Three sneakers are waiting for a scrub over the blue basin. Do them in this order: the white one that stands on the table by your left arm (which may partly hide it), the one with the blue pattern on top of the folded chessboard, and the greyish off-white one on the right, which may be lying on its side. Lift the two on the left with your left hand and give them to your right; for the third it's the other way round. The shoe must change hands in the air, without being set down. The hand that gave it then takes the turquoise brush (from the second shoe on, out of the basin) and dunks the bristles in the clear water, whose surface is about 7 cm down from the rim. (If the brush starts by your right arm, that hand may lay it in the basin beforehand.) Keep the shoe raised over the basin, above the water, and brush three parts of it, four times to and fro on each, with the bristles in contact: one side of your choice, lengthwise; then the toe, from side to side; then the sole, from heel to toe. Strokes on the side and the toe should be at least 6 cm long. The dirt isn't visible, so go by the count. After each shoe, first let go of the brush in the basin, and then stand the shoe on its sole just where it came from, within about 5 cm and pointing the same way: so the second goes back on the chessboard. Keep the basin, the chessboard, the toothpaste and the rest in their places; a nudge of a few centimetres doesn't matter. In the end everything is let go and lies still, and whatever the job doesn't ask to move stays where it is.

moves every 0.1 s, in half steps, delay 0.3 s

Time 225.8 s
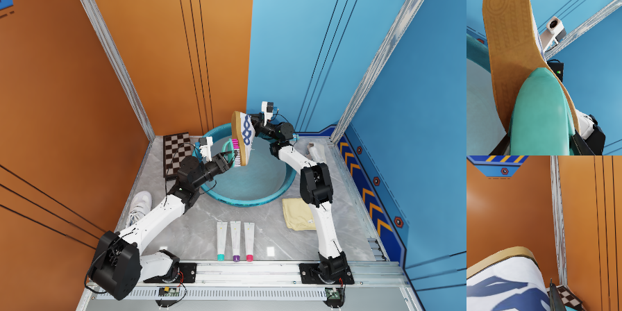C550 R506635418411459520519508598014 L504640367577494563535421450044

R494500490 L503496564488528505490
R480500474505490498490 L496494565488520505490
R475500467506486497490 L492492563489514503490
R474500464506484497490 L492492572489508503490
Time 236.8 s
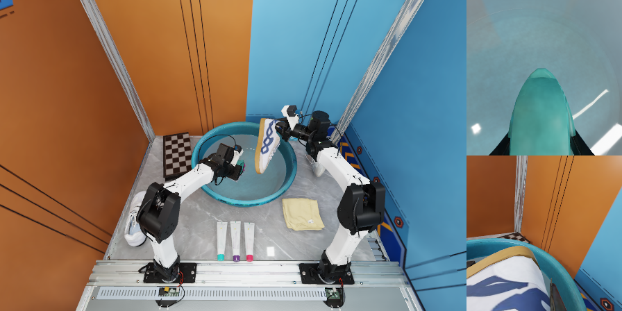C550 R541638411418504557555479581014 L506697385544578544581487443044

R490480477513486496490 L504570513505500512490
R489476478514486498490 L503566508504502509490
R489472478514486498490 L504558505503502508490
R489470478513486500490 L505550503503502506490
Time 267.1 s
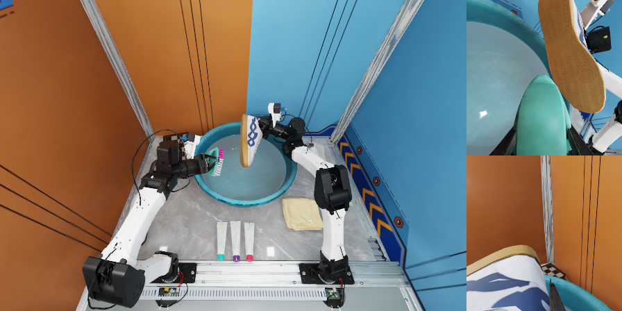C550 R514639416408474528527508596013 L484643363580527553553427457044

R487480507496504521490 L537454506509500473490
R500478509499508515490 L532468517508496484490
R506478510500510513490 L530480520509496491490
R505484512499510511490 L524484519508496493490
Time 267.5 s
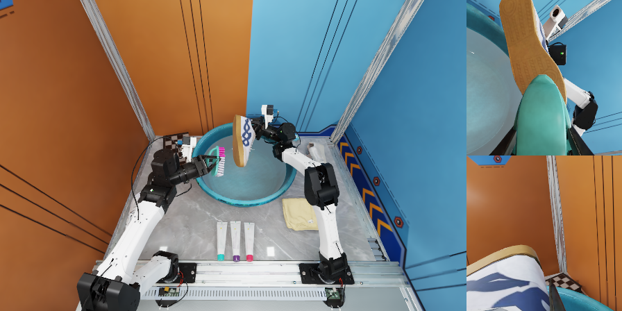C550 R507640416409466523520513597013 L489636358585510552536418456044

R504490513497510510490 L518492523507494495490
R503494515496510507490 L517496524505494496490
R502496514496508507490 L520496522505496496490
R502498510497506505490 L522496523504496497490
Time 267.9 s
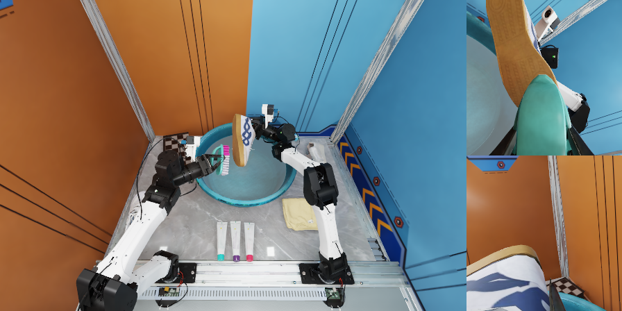C550 R507638416410464523520513597013 L492634358585506553534418455044

R499500506 L522498523504496497490
L518496521506496497490
L512492520506496497490
L508490520506496497490
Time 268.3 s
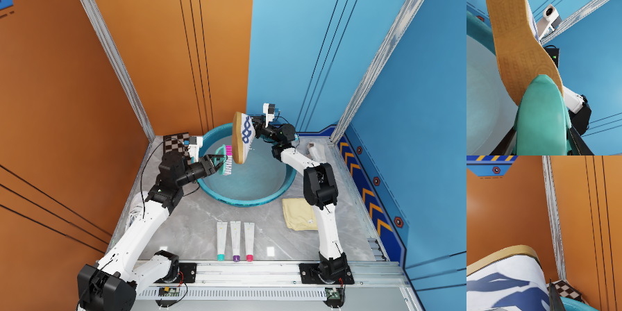C550 R508637417412461527523515596013 L495635359585507553534417456044

L506490519506496497490
L507490517506498497490
L508490515505498496490
L507492513
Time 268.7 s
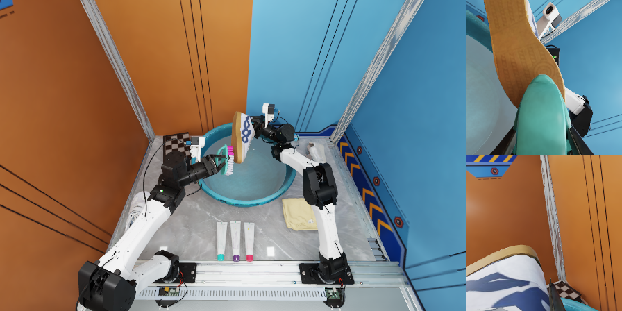C550 R507637418412461528523515596013 L496636360584507553535417455044

L503490508
L500490504
L499492502
L500496500
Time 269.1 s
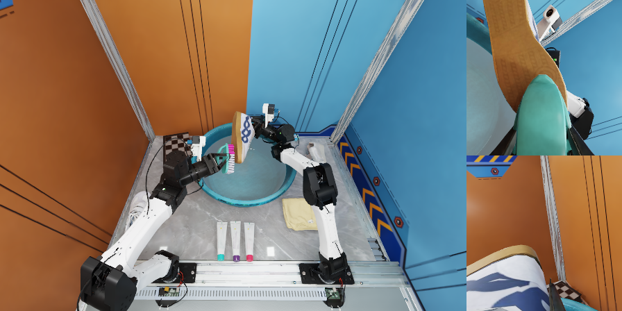C550 R507637418412461528523515596013 L497635362584505554534417455044

hold
hold
hold
L524508506500506500490
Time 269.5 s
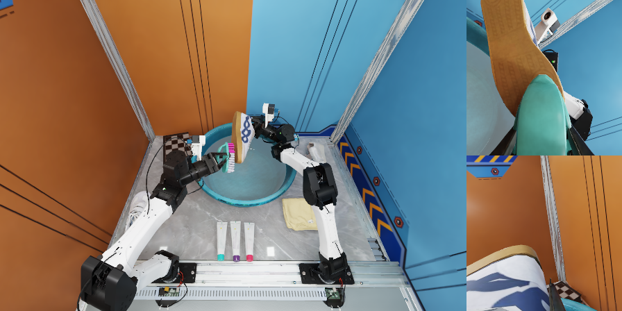C550 R507637417412461528523515596013 L497635362584504554533418454044

L550518512500512500490
L544514541498518499490
L522502566497520501490
R482494486 L509498570495522502490
R469488473508494497490 L500500574492518503490
R473488475508494497490 L496502572494514503490
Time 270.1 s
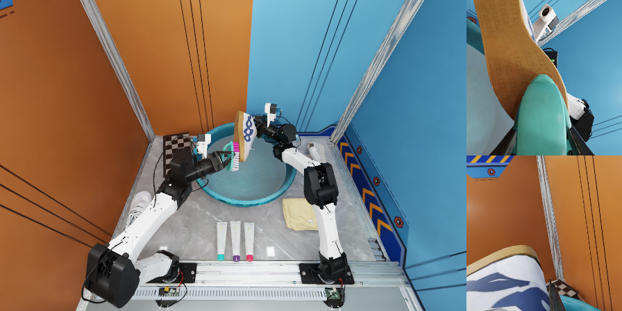C550 R512639421413462531526519595013 L502636367587503549530418452044

R482488477508496497490 L498508569492510503490
R492488485507496499490 L500500500500500500490
R499488488507498499490 L500500500
R499488488504496500490 L501508464
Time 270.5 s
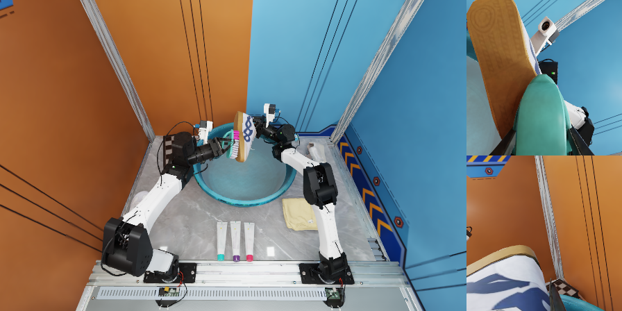C550 R508639419412462530525518595013 L500633377589503545527417451044

R507488495 L506504471
R513490500 L508504480
R515492506 L509504482
R513492505 L509504482
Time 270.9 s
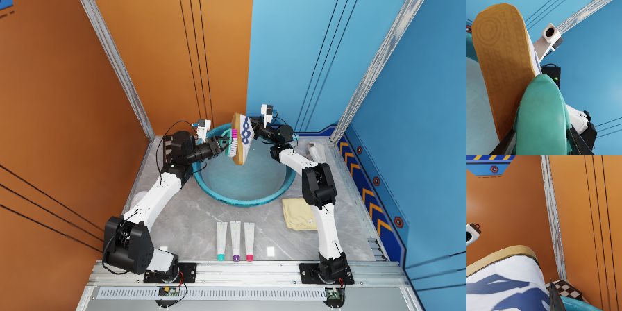C550 R506639417412461527523515596014 L499633378588503548529417451044

R513492505 L509504482
R513492505 L508504484
R511492506 L508502484
R511492506 L505502487
R510492507 L504500488
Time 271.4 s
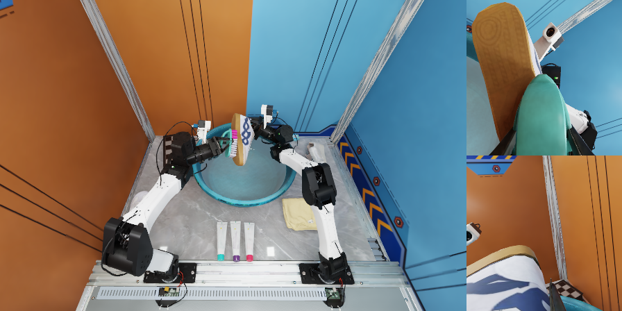C550 R506639417411462526522514597014 L500634378588503548529417452044

R509492509497506501490 L505500491
R507492508 L504500493
R505492507 L504500493
R503494506 L503502495
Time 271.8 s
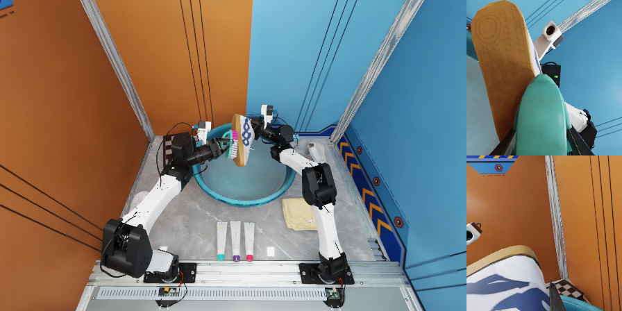C550 R506639416411462525521514597014 L500634377588503548529417451044

R503496506 L503502495
R503500506 L504504497
R503502506 L504506497
R501502507 L504506497
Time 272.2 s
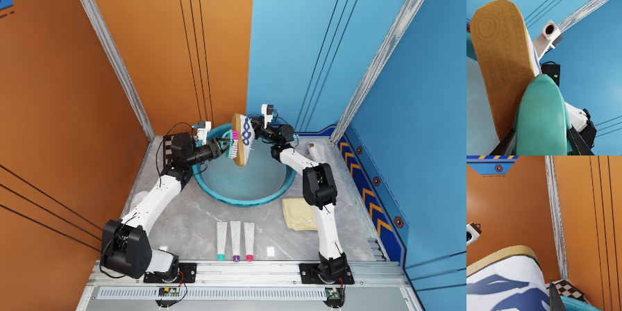C550 R506638416411462525521514597014 L500633377588502547528418451044

R501504507 L504506497
R502504505 L504506497
R503504506 L503506499
R502504505 L492502498
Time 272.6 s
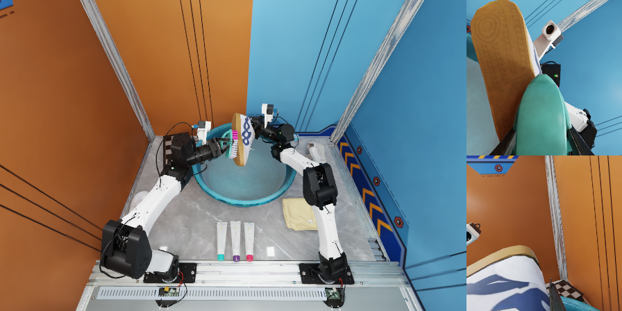C550 R506637416411462525522513597014 L500633377588502547528418450044

R502504505 L481498497
R500504504 L481496497
L476492499
R500502496 L471486503
R498502495 L468482506
R497502492503494499490 L465478507502492501490
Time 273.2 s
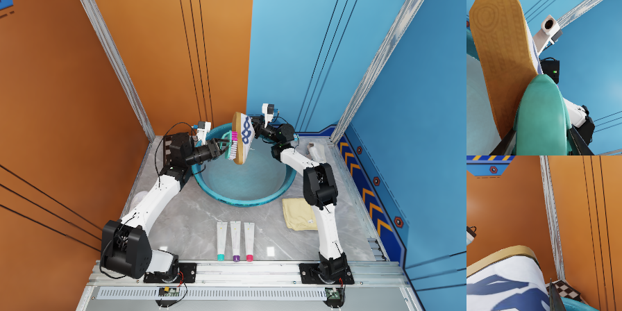C550 R507637418412462529525515596013 L499634375590503544526417451044

R496502491503494499490 L464476508504490500490
R496502491503494499490 L461470514506488501490
R496502491503494499490 L461468518509486500490
R497502492503494499490 L461466523512482499490
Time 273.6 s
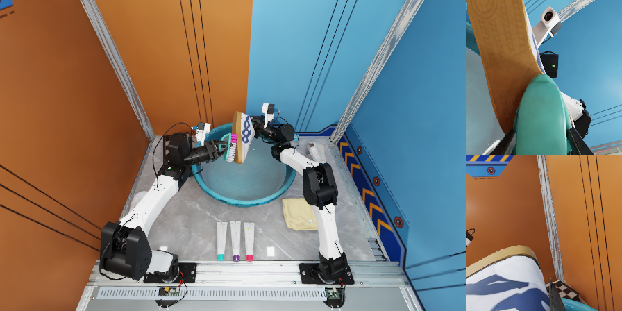C550 R507637418413461530525516595013 L498634373592505539524415453044

R497502492504494497490 L465464525513482500490
R497502492504494497490 L468464526513480500490
R497504494 L468464526513480500490
R496504495 L470464527516480499490
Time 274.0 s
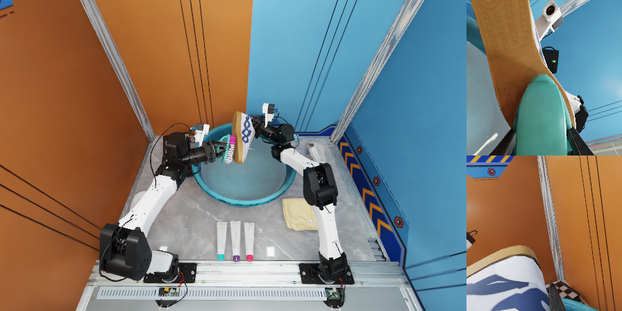C550 R507637418413461529525516596013 L497635372593506537523414454044

R496502498 L470464527516480499490
L474466525516482499490
R500502504 L480472521513484500490
R500504504 L487484516509488500490
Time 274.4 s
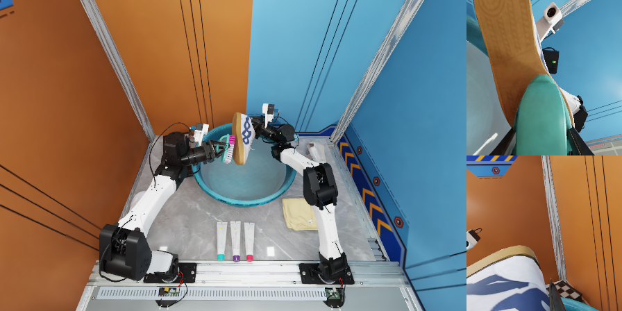C550 R507637417412461527523515596013 L496634372592505539524414454044

R500506504 L494494511504492500490
R497510505 L497502505
R499510506 L499504502
R499510506 L502504501
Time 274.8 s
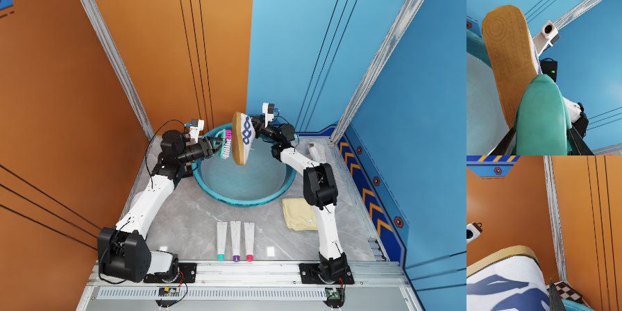C550 R507636416412461526522514597013 L493630375589503545527417451044

R500510504 L503506499
R498510504 L501506498
R500510504 L503506499
R500510504 L501506498
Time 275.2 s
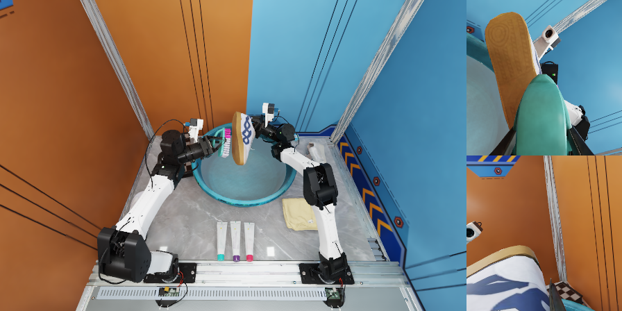C550 R507636416412461526522514597013 L493630375589502546528417451044

R500510504 L501506498
R498510504 L501506498
R498508504 L501506498
R500508504 L499512475500496500490
R500508504 L499518450500490500490
R500506504 L500514453500492500490
L504504453504490500490
L508510463503488499490
L509526466498488499490
L507522474498488499490
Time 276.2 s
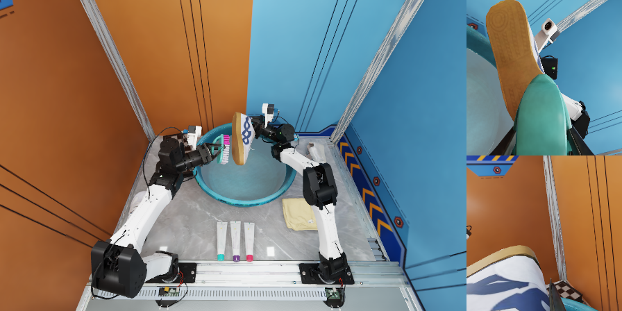C550 R507637417411461526522514596013 L492630368587501549529419450044

L509514487498488499490
L514512494498490499490
L517512498498492499490
L513512500498494499490
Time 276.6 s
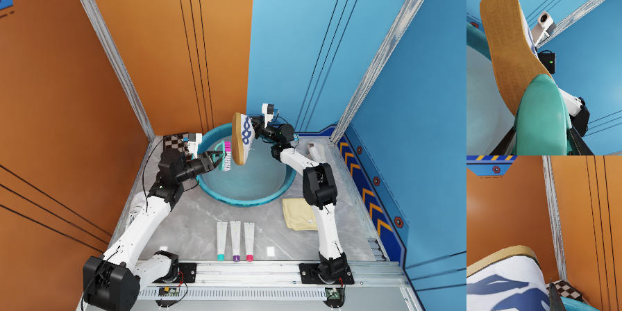C550 R507637417411462526522515596013 L494634362585502552532419451044

L512512499498494499490
L513510497499494497490
L512506499
L510504503
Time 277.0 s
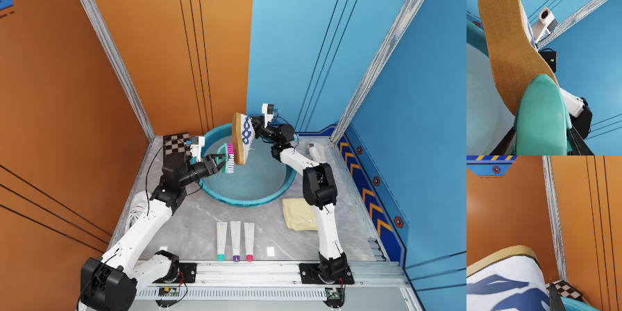C550 R507637417411462526522515596013 L496636361584502554533419452044

L504500505
L503502504
L504504502
L504504502
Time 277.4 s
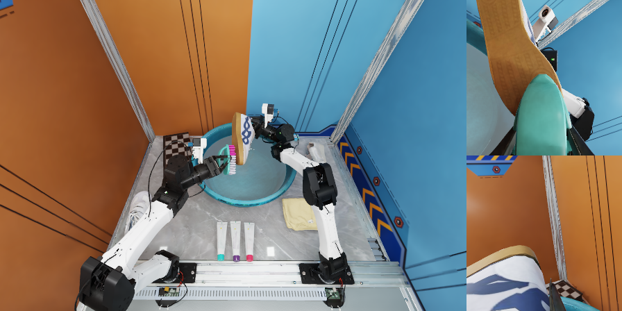C550 R507637417411462526522515596013 L498636360583502555534419451044

L504506502
L504504502
L502504501
L502504501
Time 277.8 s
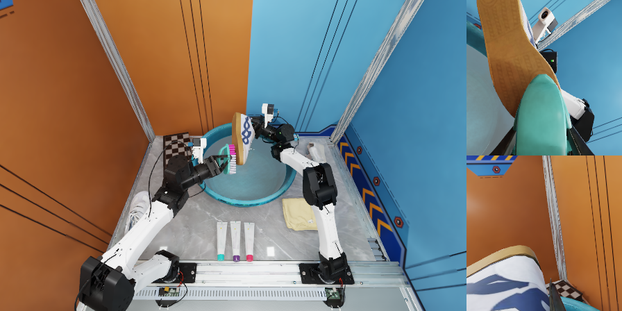C550 R507637417411462526522515596013 L498636360583501556533419452044

L501504503
hold
hold
hold
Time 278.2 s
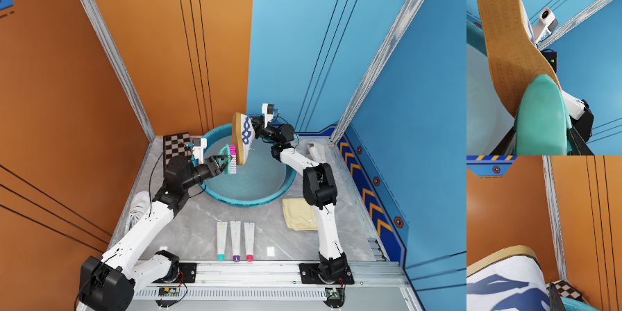C550 R507637417411462526522515596013 L498636360583501556533418452044

L524510506499504502490
L546516508499510502490
L535510536498516504490
L513494563496520503490
R488496492 L503490569493524505490
R473492477504494500490 L494490573495518504490
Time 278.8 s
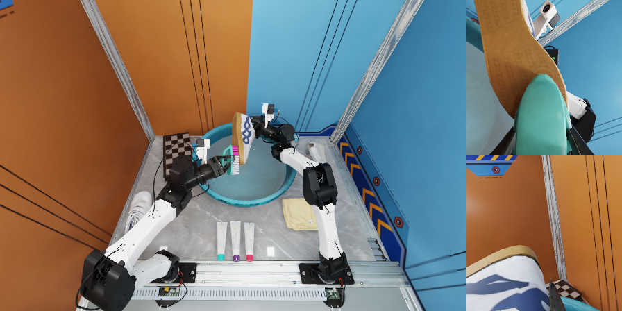C550 R509638419412462528524515596013 L502638362584501554532418452044

R475492474507494499490 L491492570495514504490
R481492476507494499490 L493494566495510504490
R486492479507494499490 L494496573495506504490
R493494483505496498490 L495498579495504504490
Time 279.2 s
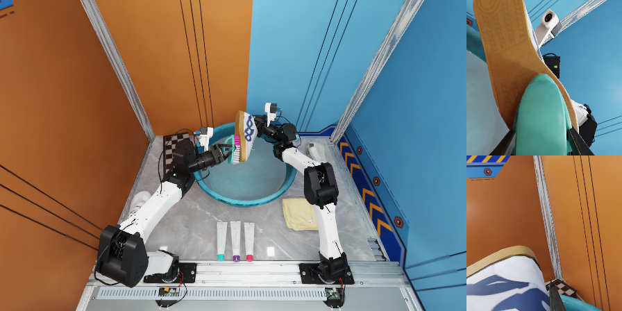C550 R510638420413462531526518595014 L501636375588502547528417451044

R497494485505496498490 L496500577495502504490
R498496486505494498490 L496502581495502504490
R500496487504496497490 L493504582495502504490
R501496489 L494504578495502504490
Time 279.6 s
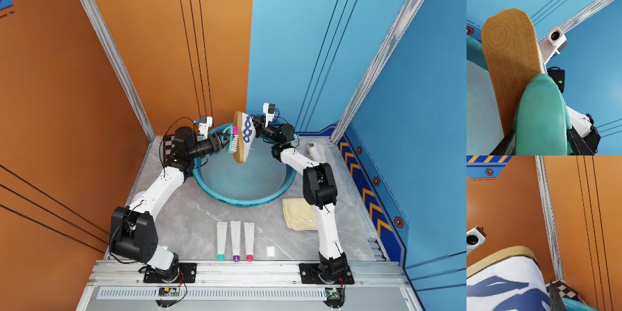C550 R508638419413461530526517595014 L500634388589503546527417452044

R503498495 L493498580498500504490
R505496496 L493492580499498502490
R505494498 L491488579501496503490
R506494501 L501498523501496503490
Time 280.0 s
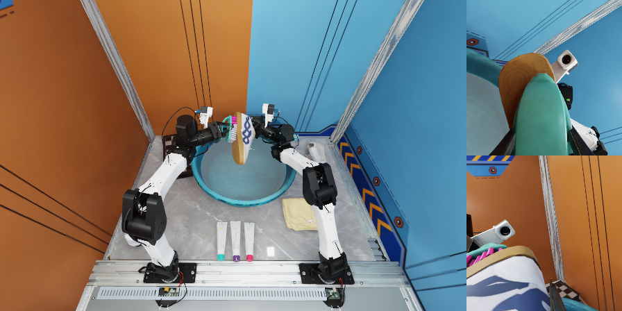C550 R507638418412462528524515596014 L499633400589503545528417452044

R508492502 L509508469501494503490
R510490503 L515514436501494503490
R511484506 L515508415
R514480512499508506490 L521496403504502502490
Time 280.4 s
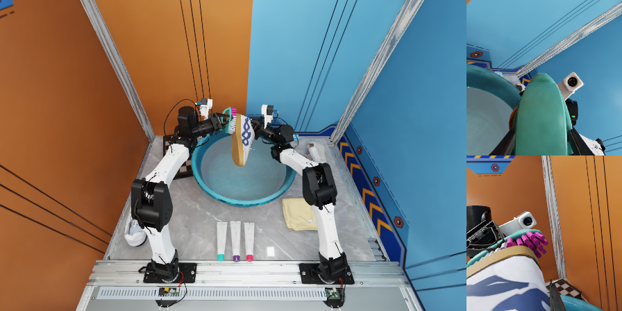C550 R506640417411463526522515596014 L498632408588502548529417452044

R514482516497508505490 L524496402504506502490
R514486521496510507490 L524496397504508502490
R512494520495508506490 L522500397502508501490
R510498521494508503490 L519502402502508501490
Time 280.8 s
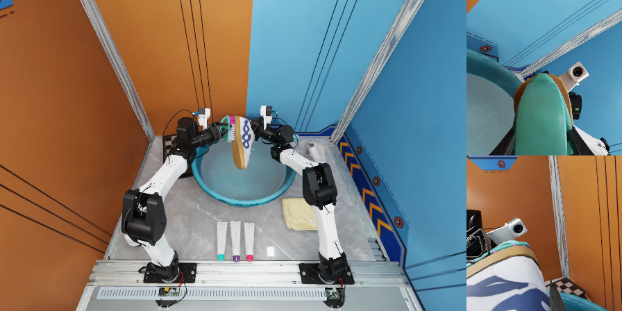C550 R506638415410463523519512597014 L498635397584504554532417455044

R507500517495506502490 L517500401503504499490
R505502512 L516500400503500499490
R503500508 L513502405503496499490
R500502504 L519502406
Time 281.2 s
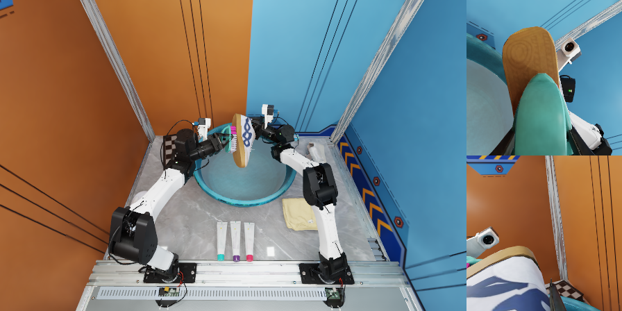C550 R507638416411461526522514597014 L499636384584504554533417455044

L523506408504500500490
R498506499 L524512414
R498508499 L517506468501514503490
R498508499 L508498524497524505490
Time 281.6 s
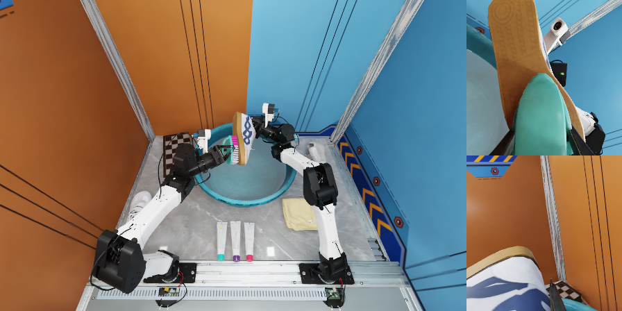C550 R507637417412461528523515596014 L501637370582502557534418454044

R498506499 L503496555495530506490
R491504491 L499494567495526506490
R480504478505490498490 L495496567495520506490
R477504475508490497490 L493492562495514504490
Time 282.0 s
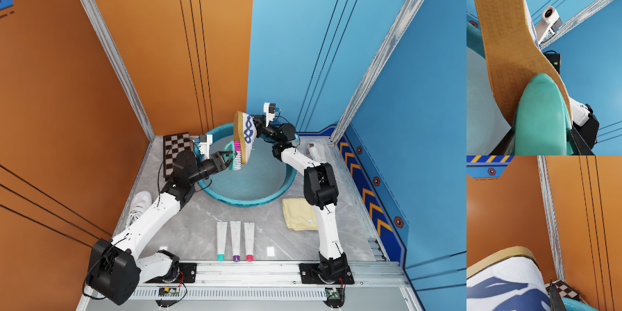C550 R510637420413461532527518595014 L503637370586502552531418452044

R479502476508490497490 L494492569495508504490
R482504477506490497490 L493494575495506504490
R486504479505490498490 L495496571498504504490
R490506484504492497490 L494498578
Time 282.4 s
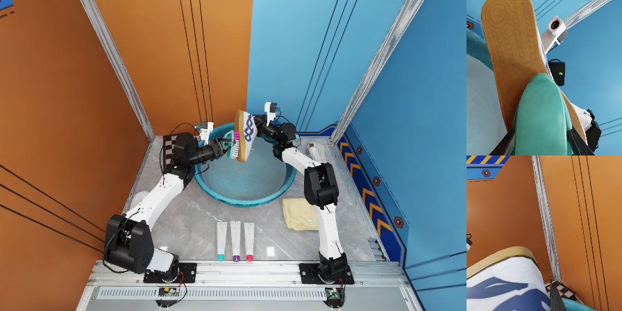C550 R509637420414461532527517595014 L501635381589503546528417452044

R496506491 L494500578495504504490
R498508495 L494500576495504504490
R497508496 L494496578498500504490
R498508499 L492492577499498502490
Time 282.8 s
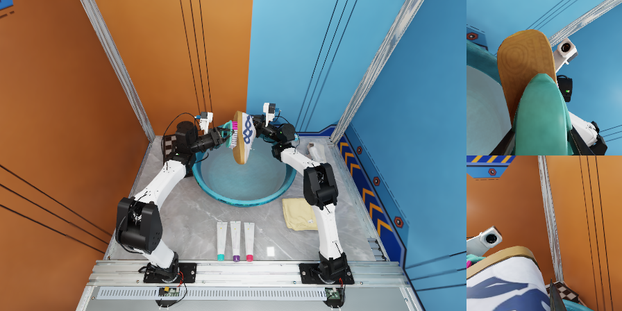C550 R508636418413461529525514596014 L500633394589503546528417452044

R499508502 L490488576
R501508503 L500500522501496503490
R502508505 L509510469
R503508506 L515514436499496502490
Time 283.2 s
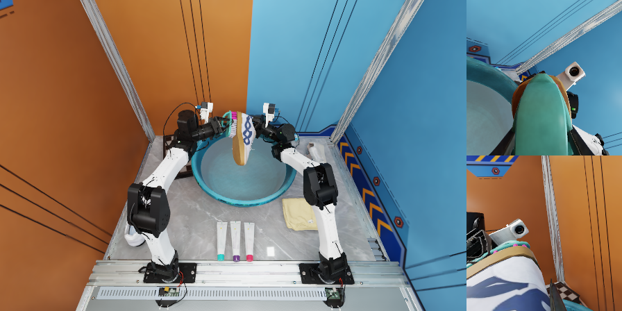C550 R507636417412461527523513596014 L499631407588502547528418451044

R506504510 L515510415
R510502516495506504490 L521504403
R511504522494510503490 L525500400502506501490
R511504522494510503490 L526496398502508501490
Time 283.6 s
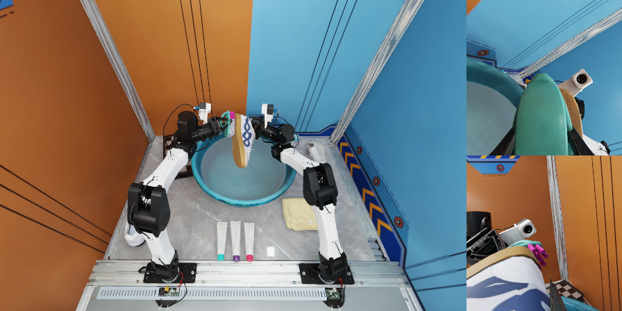C550 R506637415410462522520512597014 L497634404585503552532417454044

R510506523494510503490 L523496395502508501490
R510506523494510503490 L520498400502508501490
R510506521494510503490 L517498398503504499490
R507508517495508502490 L514500399504498500490
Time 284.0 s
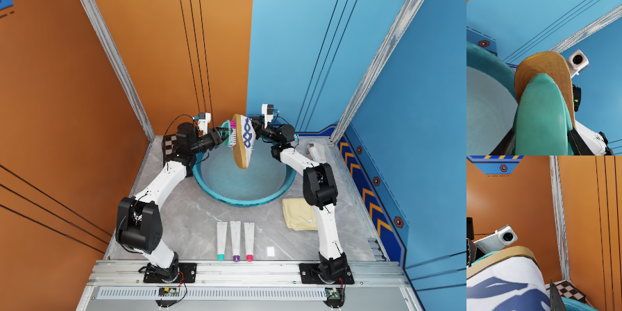C550 R506636415410462522519512597014 L499636391584504554533417455044

R505510512 L512502407503496499490
R503510508 L514500413505496498490
R500510504 L514500426505496498490
R498508499 L513504435503494499490
